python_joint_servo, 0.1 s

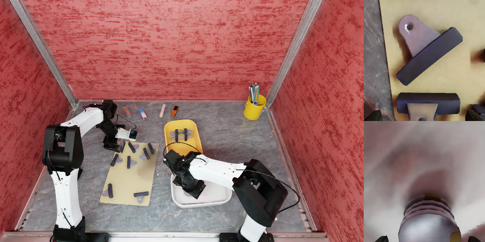R joints 50 97 59 -51 4 85, 198 -97 49, 8 -4 -100, -58 -82 -1, 65. L joints -5 127 99 -60 10 90, 423 236 37, 1 -18 -98, -99 10 -2, 74. Camera -128 -62 888, 63 0 -77, 0 -100 0
right.servo_j([0.871, 1.691, 1.036, -0.893, 0.075, 1.488])
right.gripper.move(0.065)
left.servo_j([-0.086, 2.218, 1.722, -1.048, 0.183, 1.576])
left.gripper.move(0.074)

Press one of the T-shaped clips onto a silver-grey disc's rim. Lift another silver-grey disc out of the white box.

right.servo_j([0.865, 1.701, 1.039, -0.895, 0.074, 1.490])
right.gripper.move(0.066)
left.servo_j([-0.089, 2.261, 1.726, -1.035, 0.177, 1.574])
left.gripper.move(0.075)
